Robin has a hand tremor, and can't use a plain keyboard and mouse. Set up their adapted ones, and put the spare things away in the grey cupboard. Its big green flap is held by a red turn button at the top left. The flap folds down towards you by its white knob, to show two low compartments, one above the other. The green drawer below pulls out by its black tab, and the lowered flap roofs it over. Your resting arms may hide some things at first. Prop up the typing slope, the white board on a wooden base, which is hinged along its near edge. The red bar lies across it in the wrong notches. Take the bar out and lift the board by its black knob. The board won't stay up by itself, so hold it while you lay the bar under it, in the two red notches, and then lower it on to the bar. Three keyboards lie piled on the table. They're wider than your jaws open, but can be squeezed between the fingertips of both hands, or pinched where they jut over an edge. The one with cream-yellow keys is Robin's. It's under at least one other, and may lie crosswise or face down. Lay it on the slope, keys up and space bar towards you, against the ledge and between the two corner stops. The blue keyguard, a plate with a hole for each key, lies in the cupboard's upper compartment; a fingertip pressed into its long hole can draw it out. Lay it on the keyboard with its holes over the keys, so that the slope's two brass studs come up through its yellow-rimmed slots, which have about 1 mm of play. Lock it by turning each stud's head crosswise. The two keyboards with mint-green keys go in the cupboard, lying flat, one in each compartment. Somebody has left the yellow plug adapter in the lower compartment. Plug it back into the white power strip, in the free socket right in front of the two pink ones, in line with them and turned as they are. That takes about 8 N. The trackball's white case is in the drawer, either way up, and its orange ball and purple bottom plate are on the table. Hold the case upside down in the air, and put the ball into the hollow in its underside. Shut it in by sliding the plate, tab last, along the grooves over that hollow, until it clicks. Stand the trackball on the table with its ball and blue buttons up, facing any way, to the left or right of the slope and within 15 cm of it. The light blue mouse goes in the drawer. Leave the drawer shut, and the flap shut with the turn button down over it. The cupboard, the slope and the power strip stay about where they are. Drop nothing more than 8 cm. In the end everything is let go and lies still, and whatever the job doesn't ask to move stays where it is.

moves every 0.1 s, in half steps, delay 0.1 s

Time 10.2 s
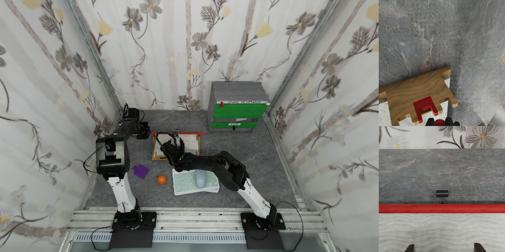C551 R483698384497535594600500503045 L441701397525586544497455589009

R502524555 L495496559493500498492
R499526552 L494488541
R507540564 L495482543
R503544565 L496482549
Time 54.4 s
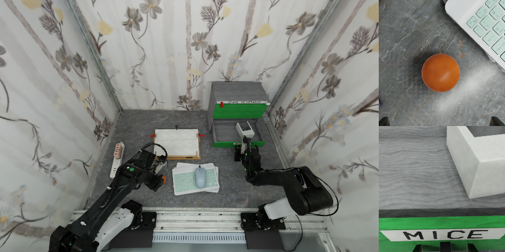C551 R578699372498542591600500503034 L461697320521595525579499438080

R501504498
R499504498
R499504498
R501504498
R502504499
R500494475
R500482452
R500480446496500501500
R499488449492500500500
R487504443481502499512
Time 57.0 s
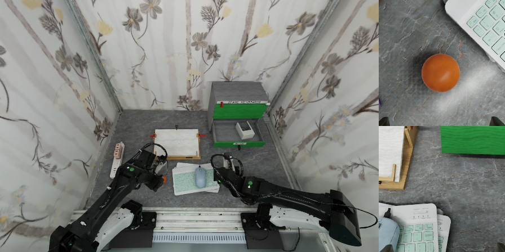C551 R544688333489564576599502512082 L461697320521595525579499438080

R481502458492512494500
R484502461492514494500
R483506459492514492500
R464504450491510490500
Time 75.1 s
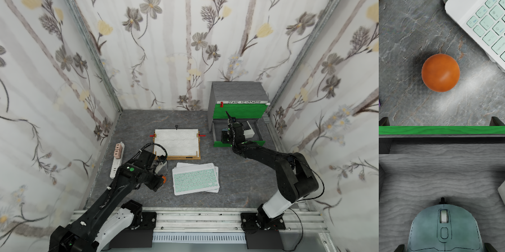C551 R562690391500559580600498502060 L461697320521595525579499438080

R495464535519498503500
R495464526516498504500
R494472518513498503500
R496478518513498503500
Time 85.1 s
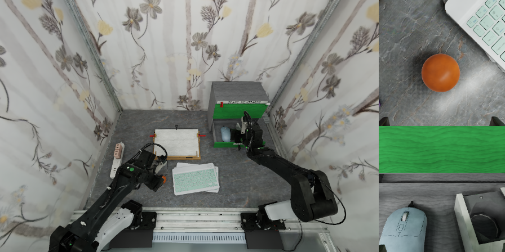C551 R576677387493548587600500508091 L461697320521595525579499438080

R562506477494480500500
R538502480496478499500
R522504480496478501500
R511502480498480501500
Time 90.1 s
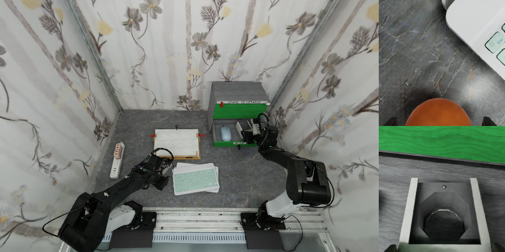C551 R592686393482548586598499521074 L466716325522594525579498438066

R500520492492500500490 L500498500500500500494
R500520492492500500490 L500498500500500500494
R500520492492500500490 L500498500500500500494
R500520492494500500490 L500498500500500500494
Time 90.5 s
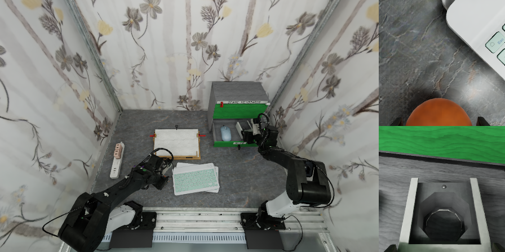C551 R592686393482548586598499521074 L466716326522594525579498438057

R500520492494500500490 L500498500500500500494
R500520492494500500490 L500498500500500500494
R499518490492500500490 L500498500500500500494
R499518490492500500490 L500498500500500500494
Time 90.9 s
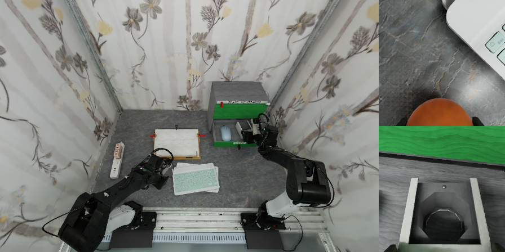C551 R592686393482548586598499521074 L466716326522594525579498438050

R499518490492500500490 L500498500500500500495
R500518492494500500490 L500498500500500500495
R500516492 L500498500500500500507
R500516492
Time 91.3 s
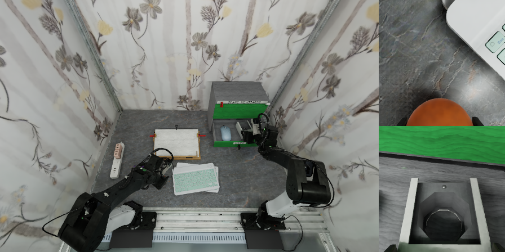C551 R592686393482548586598499521074 L466716325522594525579498438050

R500516492
R500516492494500502490
R500516492494500502490
R500516492494500502490
R498516492494500500490
R500516492494500500490
R500516492494500500490
R498516492494500500490
R500516492494500500490
R500516492494500500490
R500516492494500500490
R499502498494500500490
R499488504494500500490
R501480487494500500490
R503472470
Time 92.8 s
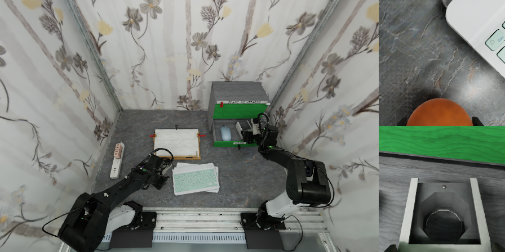C551 R592686393482549586598499521074 L465716325521595525579498438050

R503450464
R503430466
R506404482
R505382495511500501490
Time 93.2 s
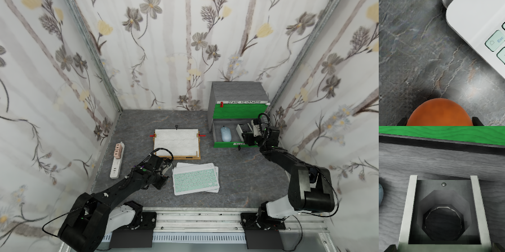C551 R591686387483556581598500521074 L465716325521594525579498438050

R507372486517504502490
R507366473523506502490
R510374452529510501490
R506384430529508501490
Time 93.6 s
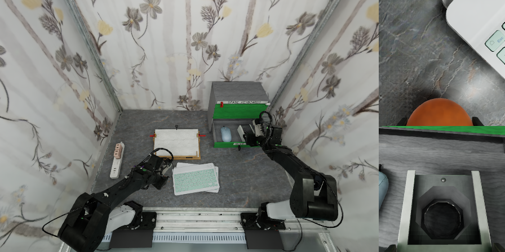C551 R592682382485561578598501517074 L465716325521594525579498438050

R503404427527506501490
R502428423521506503490
R506440430519510501490
R511428447525512502490
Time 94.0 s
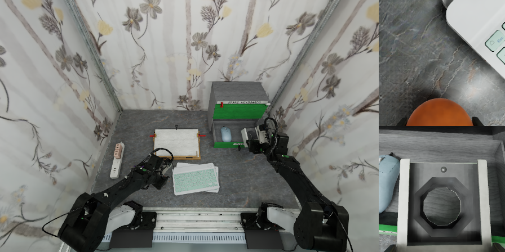C551 R592678367488561578599501514074 L465716325521594525579498438050

R513420449529514501490
R516414450535514499490
R515408461537514499490
R516416473541512498490
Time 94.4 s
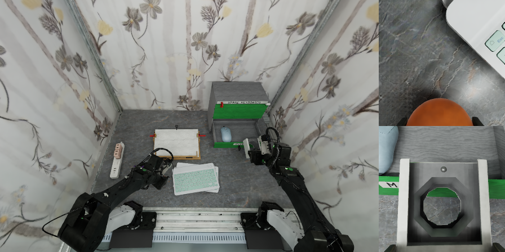C551 R593682351493566574600502508074 L465716325521594525579498438050

R515426486541512498490
R512452505543508497490
R510464524543506499490
R507458552547504498490
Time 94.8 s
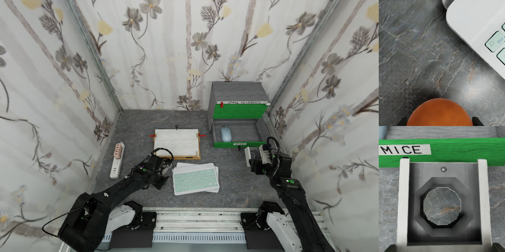C551 R593689343495569572600502505074 L466716325522594525579498438050

R507434575555502498490
R507400604561502496490
R507376604565500495490
R507362595565500495490
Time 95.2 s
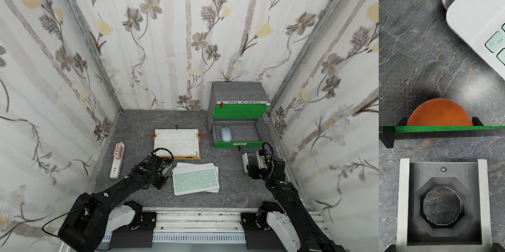C551 R593702343496574568600503503074 L466716325522594525579498438050

R505356583565500497490
R506356577564500498490
R505360573561500496490
R504364571559500497490
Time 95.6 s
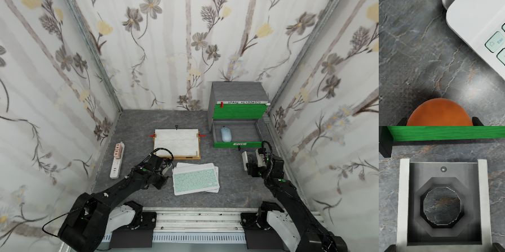C551 R594701345496571570600502503074 L466716325522594525579498438050

R505370567557500497490
R504390578549500497490
R502420584537500499490
R501448589527500499490
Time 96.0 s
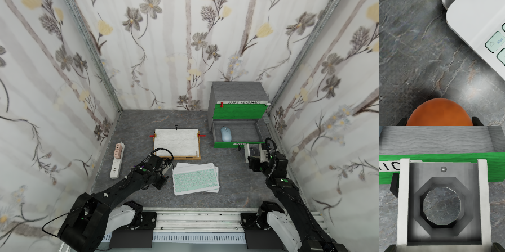C551 R594689351497560580600501503074 L466716325522594525579498438050

R497458600522500498490
R497458608524500498490
R498446596528500497490
R500442601531500498490
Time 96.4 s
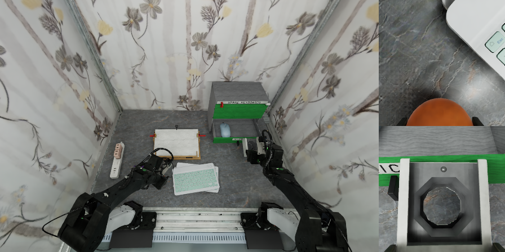C551 R594691362497562578600501503074 L466716325522594525579498438050

R499444606531500498490
R498444602531500498490
R497444600531500498490
R499444591528500497490
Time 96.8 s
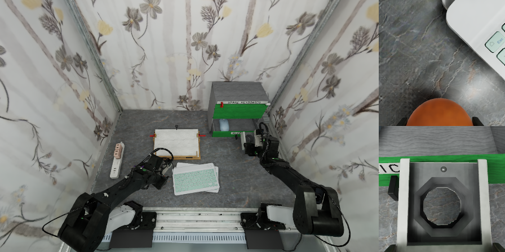C551 R593691373496561579600502503074 L466716325522594525579498438050

R499444591528500497490
R499444581528500497490
R498446573530500496490
R499446566530500496490
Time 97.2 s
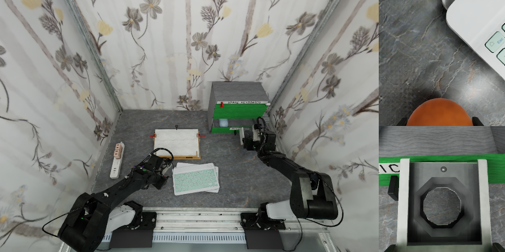C551 R593691381496562579600502503074 L466716325522594525579498438050

R500446564529500499490
R499446560529500499490
R501448558529500499490
R498448556528500497490
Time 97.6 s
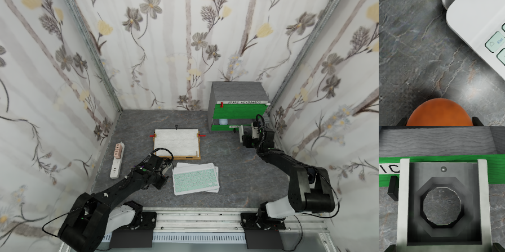C551 R593691385497561579600502503074 L466716325522594525579498438050

R498448556528500497490
R500450554528500497490
R500450548529500499490
R499450544527500499490
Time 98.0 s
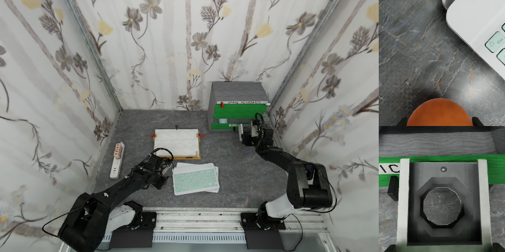C551 R593691388497561579600501503074 L466716325522594525579498438050

R500448539526500497490
R500448539526500497490
R499450537526500497490
R499452535526500497490
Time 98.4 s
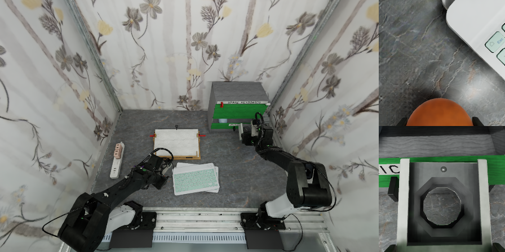C551 R593691389497560580600501503074 L466716325522594525579498438050

R501452535526500497490
R500452531524500498490
R499454529522500498490
R499454529522500498490
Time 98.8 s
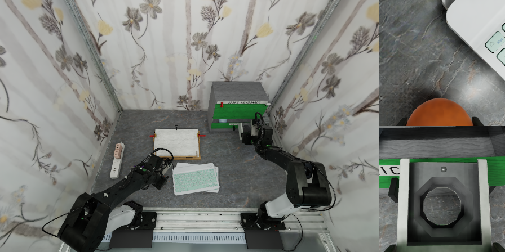C551 R593690389497560580600501503074 L466716325522594525579498438050

R501454529522500498490
R501456529522500498490
R499454529522500498490
R499454529522500498490
R499454529522500498490
R499454529522500498490
R501454529522500498490
R499454529522500498490
R500500500500500500490
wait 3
R500500484
R501500465
R499508449496498499490
R495516435491496498490
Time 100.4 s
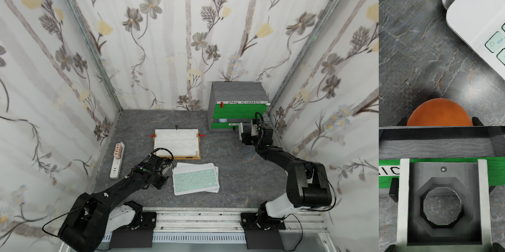C551 R593690388497559581600501503074 L466716325522594525579498438050

R487540433479490497490
R479566429465484495490
R475582428457480495490
R473582429455480495490
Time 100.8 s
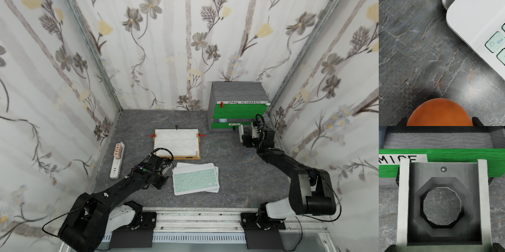C551 R592690383496562578600499505074 L466716325522594525579498438050

R475574436460482496490
R480556449468486498490
R482548457473486499490
R486544462475488500490
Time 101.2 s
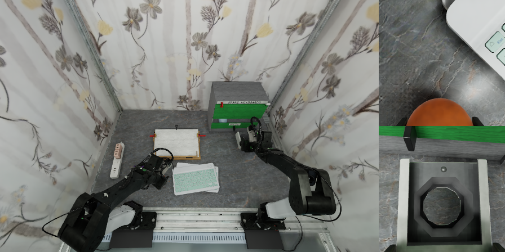C551 R589697378494572569599498512074 L466716325522594525579498438050

R484544463475488500490
R484544461475488500490
R484544461475488500490
R484542461475488500490
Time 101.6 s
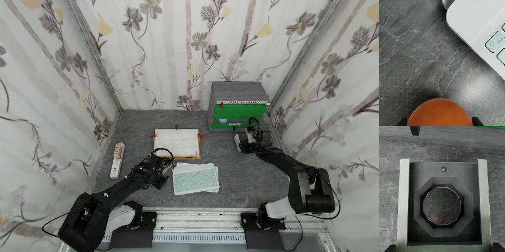C551 R588699376493576564599497515074 L466716325522594525579498438050

R484540463478490502490
R486536464480492503490
R489532468482492503490
R492528471484494502490
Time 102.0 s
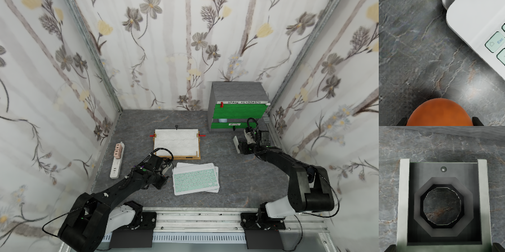C551 R587701375492579561598497517074 L466716325522594525579498438050

R493528473486494502490
R493526473486494504490
R493526473486494504490
R493526475488496503490
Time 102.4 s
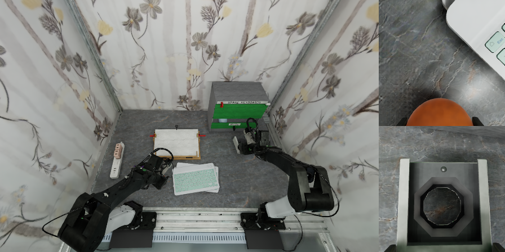C551 R587701374491580559598498518074 L466716325522594525579498438050

R496522478490498503490
R498516484494500502490
R500514485
R501512489
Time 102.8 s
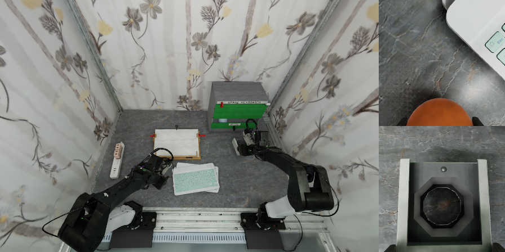C551 R586703372489582556598500520074 L466716325522594525579498438050

R500506494
hold
hold
hold
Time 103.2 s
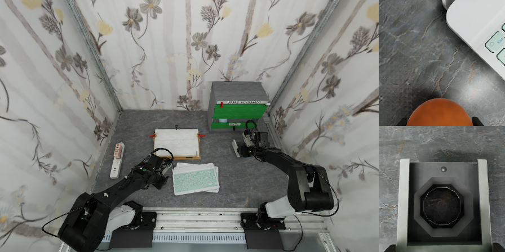C551 R586705371489583555598500520074 L466716325522594525579498438050

hold
R501496502
R501496502
R501496504
R501496504
R501496504
R501496504
R501502504
R501508504
R501516502
R502522499
R502520499498500499521
R501516502498500499521
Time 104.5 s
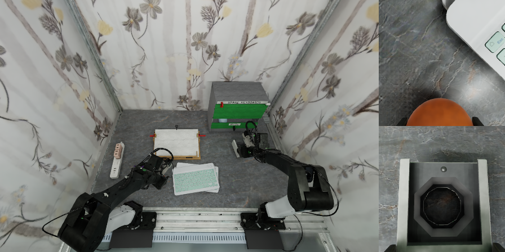C551 R586706371489582556598500520074 L466716325522594525579498438050

R501510502498500499520
R501512498
R500516494494500500500
R502516493494500500500
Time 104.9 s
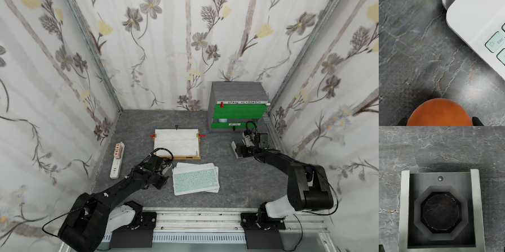C551 R586705372489581558598499520094 L466716325522594525579498438050

R503518495509500502500
R504520499528502505500
R504520499544502509500
R501506510555500512500
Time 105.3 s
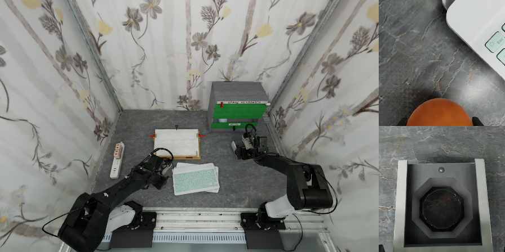C551 R586711369488579560598499520094 L466716325522594525579498438050

R502482531566500514500
R501470541572500514500
R500468539574500514500
R499462537576500515500
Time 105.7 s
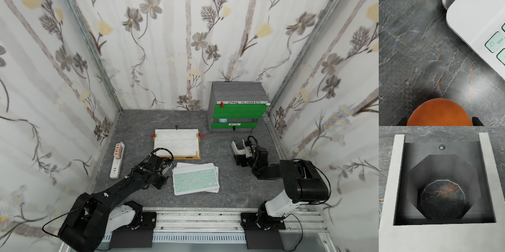C551 R586717368485564575598500519094 L466716325522594525579498438050

R499448537565500510500
R500448525543500507500
R500448516528500505500
R501458512519500503500
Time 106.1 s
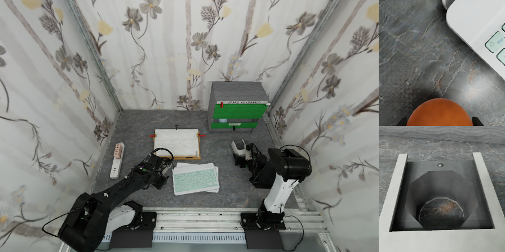C551 R586716371483544588598499519094 L466716325522594525579498438050

R501474504511500503500
R502484499507500502500
R501490498
R502494499
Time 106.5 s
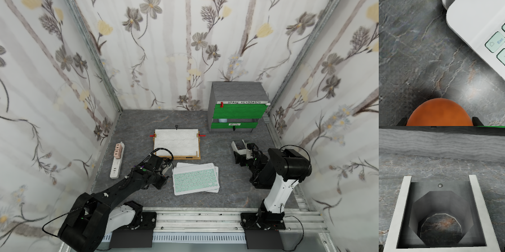C551 R586712373482538591598499519094 L466716325522594525579498438050

hold
hold
hold
hold
R500500500500500500460
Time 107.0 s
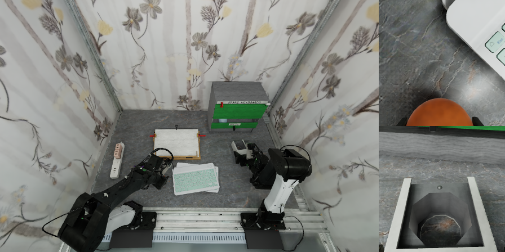C551 R586712373482537591598500519094 L466716325522594525579498438050

R500500500500500500460
R500500500500500500460
R502500499500502500460
R502500499500502500460
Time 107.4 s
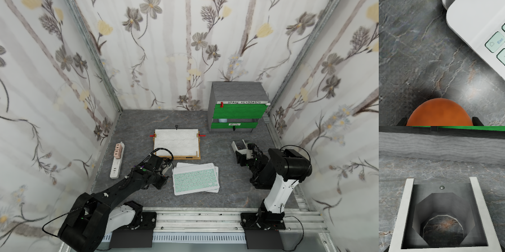C551 R586712373482537591598500520075 L466716325522594525579498438050

R502500499500502500460
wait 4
L498496501496494499500
L496492501493488498500
L496484499487478497500
L493480498482470496500
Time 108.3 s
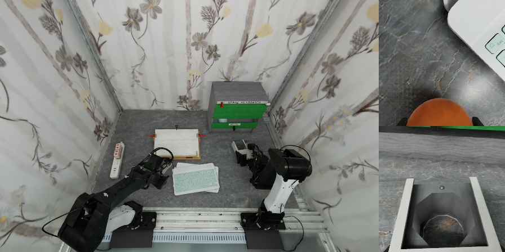C551 R586712372482537591598500520075 L466715326521594525580498440050

L491476496476460496500
L487478491470454496500
R497486505 L486478487465452495500
R494474508498500501490 L487478483463450493500
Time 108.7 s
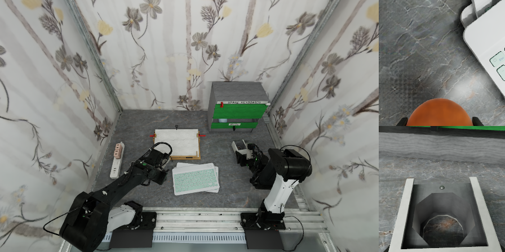C551 R586711372482537591598500519075 L465710328519596522589492455050

R486454510499500502490 L491476480461450494500
R476440512 L494476477461450492500
R456436505500496506490 L496476478461450492500
R444438498498496507490 L496476476461450492500
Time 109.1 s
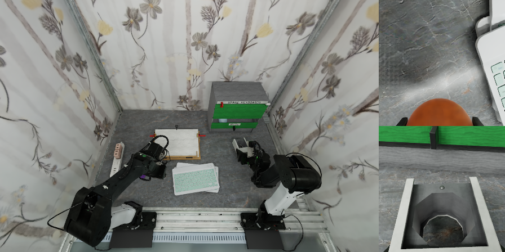C551 R585704372483537591598501518075 L465704329518597514596485478050

R456462497497498505490 L498486476467464494500
R451474488497500505490 L500488477470466496500
R447480481495502505490 L500488477470466496500
R438472475 L501486481470466496500
